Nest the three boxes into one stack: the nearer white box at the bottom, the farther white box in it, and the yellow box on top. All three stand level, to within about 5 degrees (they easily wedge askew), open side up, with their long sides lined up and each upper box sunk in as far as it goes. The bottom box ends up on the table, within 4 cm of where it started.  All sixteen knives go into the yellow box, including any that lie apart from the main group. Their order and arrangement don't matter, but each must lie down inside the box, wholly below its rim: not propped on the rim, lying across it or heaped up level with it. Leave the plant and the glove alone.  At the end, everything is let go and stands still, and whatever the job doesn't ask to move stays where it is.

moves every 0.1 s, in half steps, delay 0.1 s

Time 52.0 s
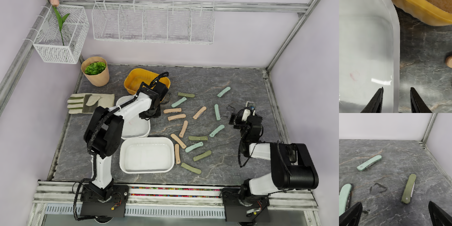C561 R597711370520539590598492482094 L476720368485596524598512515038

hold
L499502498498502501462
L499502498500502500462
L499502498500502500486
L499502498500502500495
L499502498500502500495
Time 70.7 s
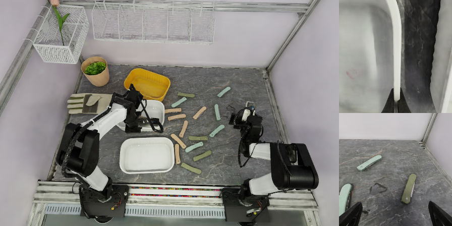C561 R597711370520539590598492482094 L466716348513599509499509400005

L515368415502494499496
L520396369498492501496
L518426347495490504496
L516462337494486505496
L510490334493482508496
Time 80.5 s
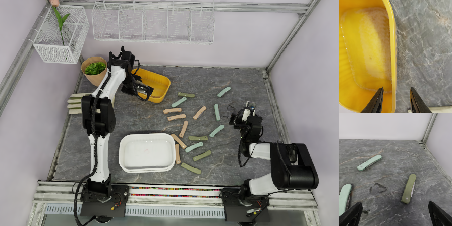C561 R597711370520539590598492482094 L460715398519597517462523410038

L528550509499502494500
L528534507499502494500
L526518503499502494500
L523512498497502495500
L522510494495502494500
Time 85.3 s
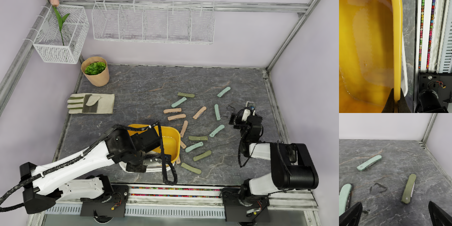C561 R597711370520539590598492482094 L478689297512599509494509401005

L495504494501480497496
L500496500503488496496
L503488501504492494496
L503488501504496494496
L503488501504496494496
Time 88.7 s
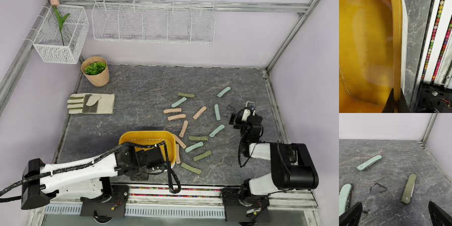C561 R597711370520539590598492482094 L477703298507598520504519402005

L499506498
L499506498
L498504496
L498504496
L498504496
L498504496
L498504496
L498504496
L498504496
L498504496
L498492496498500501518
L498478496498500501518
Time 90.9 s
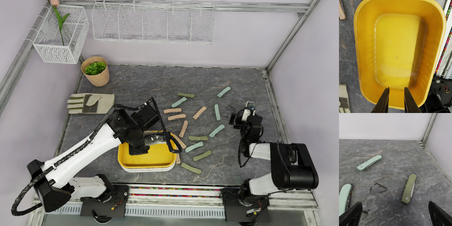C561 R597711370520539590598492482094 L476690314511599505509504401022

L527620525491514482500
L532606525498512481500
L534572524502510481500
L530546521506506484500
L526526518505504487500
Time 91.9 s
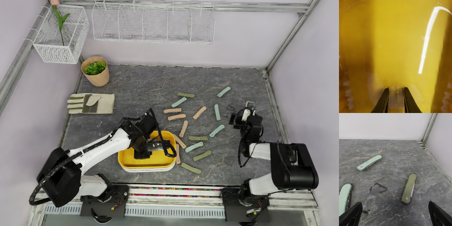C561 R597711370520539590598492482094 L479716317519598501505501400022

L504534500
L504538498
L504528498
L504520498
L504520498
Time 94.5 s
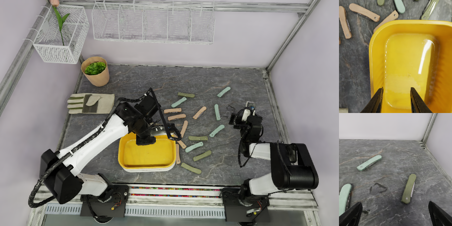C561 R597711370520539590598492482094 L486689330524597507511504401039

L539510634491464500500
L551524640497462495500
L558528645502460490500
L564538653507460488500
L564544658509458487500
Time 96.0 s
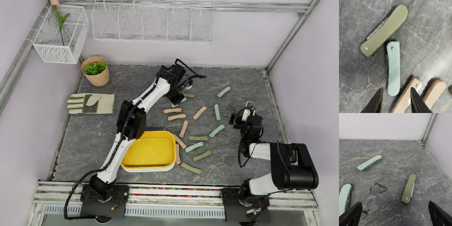C561 R597711370520539590598492482094 L513723392524596517560499420039

L498502505
L498502505
L498502505
L498502505
L498502505
L498502505
L498502505
L498502505
L498502505
L498502505
L498504505
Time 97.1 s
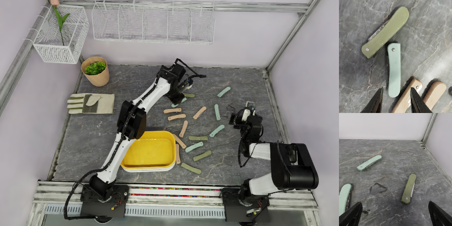C561 R597711370520539590598492482094 L513722392524596517560499420039

L497508504
L497508504
L499516507
L502526508
L504542514
L508552516
L509550520
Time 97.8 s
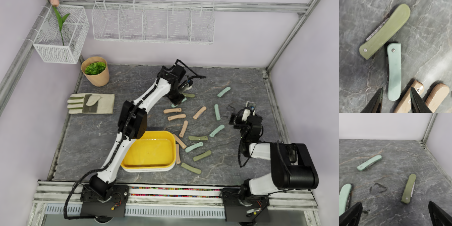C561 R597711370520539590598492482094 L513727392523596516560499420039

L509542520
L509524520
L509514518
L508506516
L506506513
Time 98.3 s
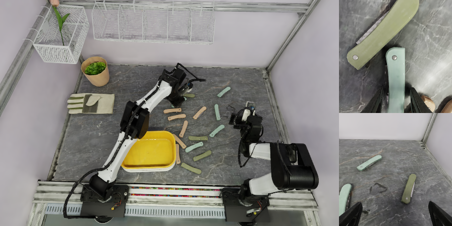C561 R597711370520539590598492482094 L514732394523596516560499420039

L505506511
L502506510
L502506510
L502506508
L503506507
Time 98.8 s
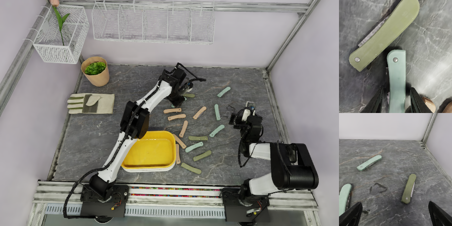C561 R597711370520539590598492482094 L515732394523596516560499420039

L503506507
L502506508
L502506508
L502506508
L502508508
L502506508
L502506508502500499469
L503506507502500499469
L503506507502500499485
L503506507502500499485
L502506508502500499485
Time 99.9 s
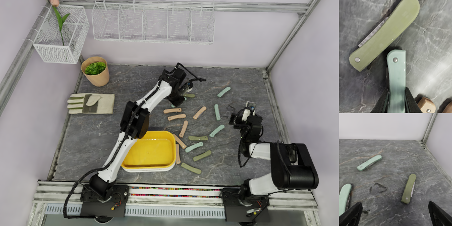C561 R597711370520539590598492482094 L515732394523596516560499420023

L501494506
L500478504504500498490
L490444485507504497490
L481410465509508496490
L467376427507518497490
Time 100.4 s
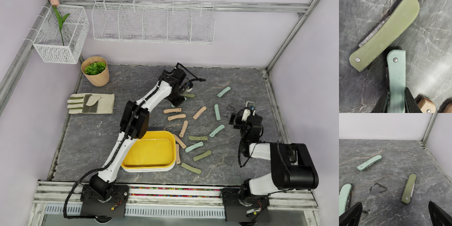C561 R597711370520539590598492482094 L513731391522596514560498420023

L468346409512526492490
L467342394514534491490
L470352381511538490490
L472372372506542493490
L469388360500542496490
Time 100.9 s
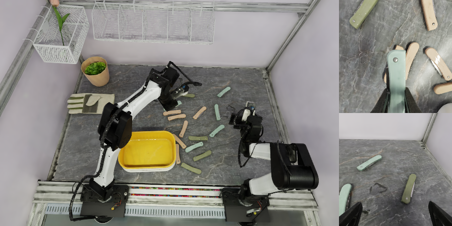C561 R597711370520539590598492482094 L504706371526595515547501412023

L461404348497544499490
L457412339496544500490
L454432329496544500490
L453448323496544500490
L452490324495542498490
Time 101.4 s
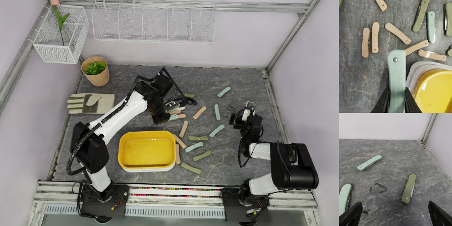C561 R597711370520539590598492482094 L496690342527596508524501403023

L455520331495538498490
L468568376496528497490
L485596423499520494490
L504600471503512492490
L514586498506508488490
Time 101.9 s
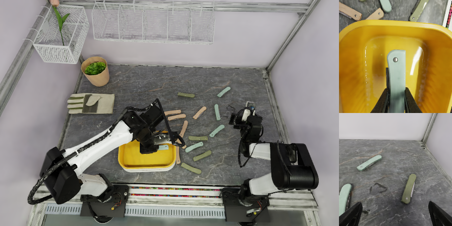C561 R597711370520539590598492482094 L486705316523597497508495400023

L524550513508506485490
L524534513509506487490
L520516508506504488490
L512506503503504492490
L508502498501504493490
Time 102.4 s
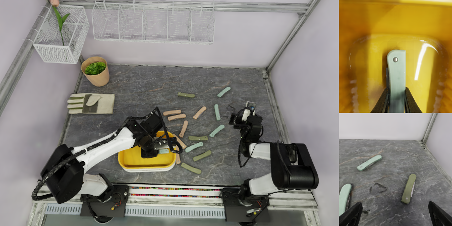C561 R597711370520539590598492482094 L489713318527596502507500400023

L506502495500504496490
L503502492498504496490
L501502493
L500502491
L500502491
L502502490496504497490
L500502491
L500502491496504497490
L502502490496504497490
L502502490496506497490
R488498499496494497478 L502488490496504497518
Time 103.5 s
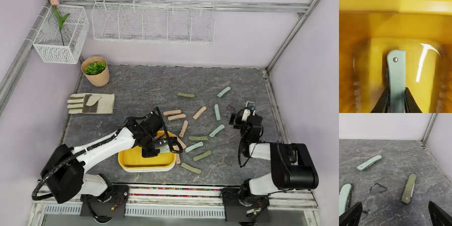C561 R597711370520539590598492482094 L489713318528596502507500400023

R479496497495488494478 L500474491496504497518
R446494499486472485488 L492434493496496497515
R418488504480456476500 L485396496498486496500
R383484509474436468500 L457384498498456496500
R368488512466426461500 L424394499496428497500
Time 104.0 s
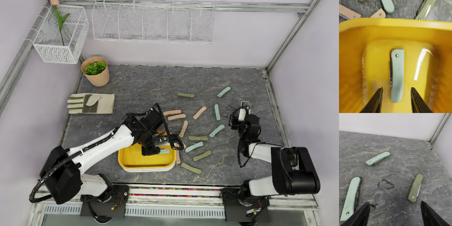C561 R587710371509544590598482499072 L489701320530595505513501401040

R359498507460420457500 L396432496493408503500
R358508499455416453500 L388460498489400505500
R361514491453416452500 L392476501489396505500
R363526486449416449500 L393484504491394504500
R364536480446416448500 L393488502491394504500
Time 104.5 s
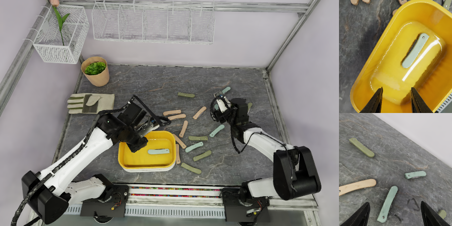C561 R559703377481561577579463549072 L471691322523596519567499426040

R368536474445416449500 L392492501493394503500
R373532470445414449500 L391494499493394503500
R375530466446414448500 L391494499493396503500
R379532460445414449500 L378494500493396503500
R383534454444414447500 L368490501494396505500
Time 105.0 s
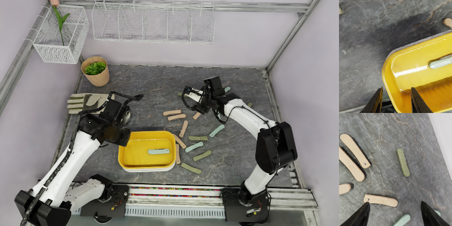C561 R530702383471583547531462587072 L451689325506597525599497484040

R398552449440422449500 L350486505495412504500
R416570440438428448500 L341484509500432504500
R454592431438446454500 L344486512500462504500
R484604425441462459500 L360492513501492502500
R514588422449478467500 L391492518503512501500
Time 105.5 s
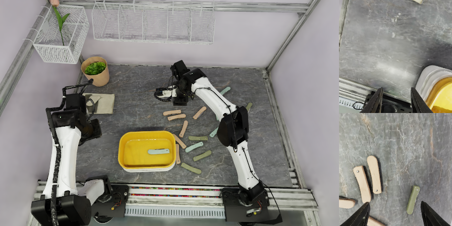C561 R508712385480596517488480597072 L417689326491598520593501538040

R521562432459486475500 L414490523507520501500
R519532442472492482500 L446488521507522501500
R513514454480494490500 L465486519508520503500
R509510463483494493500 L482486513508516503500
R506510466486494493500 L494486510507512501500
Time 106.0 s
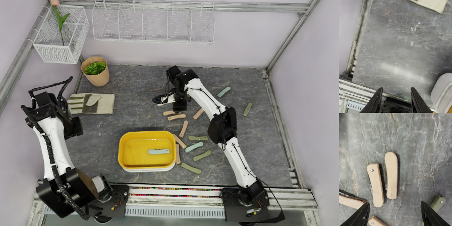C561 R511719380488599505483493598072 L405689329493598520594500533040

R504510467486494493500 L499488507507508501500
R503512470487494495500 L499488507506506499500
R503512470487494495500 L498488505504504500500
R503512470487494495500 L498488505504504500500
R503512470487496495500 L500488504505502502500
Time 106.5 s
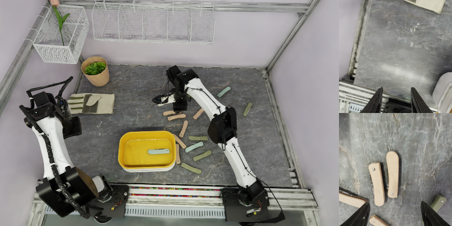C561 R511718380488599505483493598072 L404689329493598521595500531040

R503514470487496495500 L499490503
R503514470487496495500 L499490503
R503512470487496495500 L499490503
R503514470487496495500 L499490503
R503514470487496495500 L501490502
R503514470487496495500 L501490502
R503514470487496495500 L501490502
R503512470487496495500 L501490502
R503512470487496495500 L501490502
R501512475489496496500 L501490502
R501512479492496497500 L499492503
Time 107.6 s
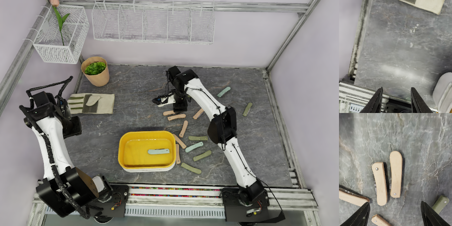C561 R511718378489599503482495598072 L404688329493597522595500530040

R500512482492498497500 L499496503
R499508485493498499500
R498498490
R498500490
R498500490
R498500490
R498500490
R498500490
R498500490
R498500490
R498500490
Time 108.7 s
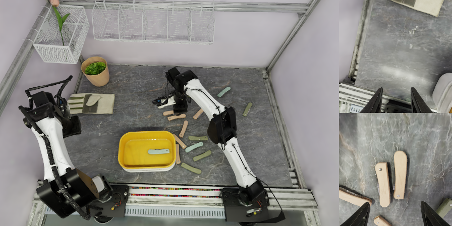C561 R512720377490599501482497598072 L404687330493597523595500530040

R498500492
R498512487495498498500
R499522483492498497500
R498542481492498497500
R495558485494498496500
R491554491
R486536502
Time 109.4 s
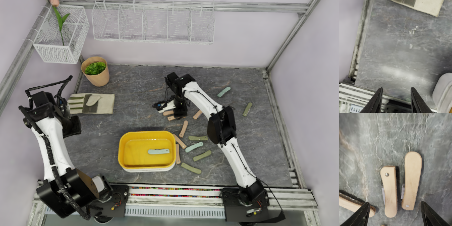C561 R512729374494600495481504598072 L404687330493597523595500530040

R486522509504500505500
R490514507
R492504506
R494504501
R496504497
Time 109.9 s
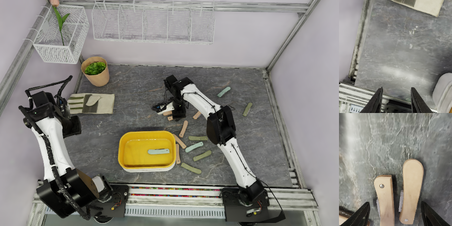C561 R511731375492600497480501598072 L404687330493597523595500530040

R498504496
R498504496
R498504496
R498504496
R498504496
R497504495
R498504496
R498504496
R498504496
R498504496
R498504496498500501460
R498504496498500501460
R500504496500500500478
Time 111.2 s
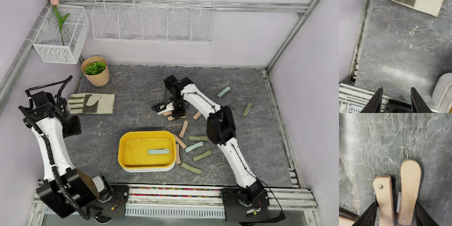C561 R511731375492600497480501598042 L404687330493597523595500530040

R500504496500500500490
R500504496500500500490
R500504496497500499490
R500504496
R500504496
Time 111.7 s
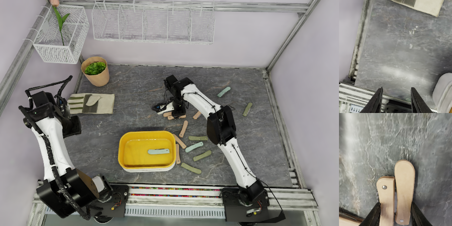C561 R511731375491600498480501598042 L404687330493597523595500530040

R500504496
R500504496
R500504496
R500504496
R500504496
R500504496
R500504496
R500504496
R500504496
R500504496
R500504496
R501490497500500500490
R501476497501500502490
R497438488505500506490
R493400481509502509490
R480356463515504513490
R466314452520506519490
R456296439525508524490
R451300430523512525490
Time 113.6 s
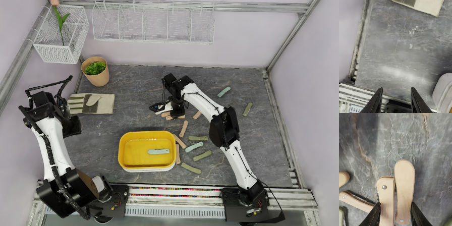C561 R505713367486599502480495598042 L404687330493597523595500530040

R449336411516514519490
R444366400510516515490
R433404388502518510490
R426422382502518508490
R426444382501520506490
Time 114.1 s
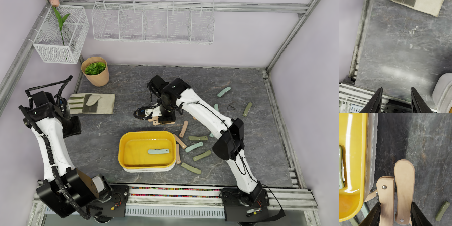C561 R490695344481598503483494598042 L404687330493597523595500530040

R425460385503522505490
R428488395502524504490
R427508402502524504490
R436542426501522497490
R444576447500522491490
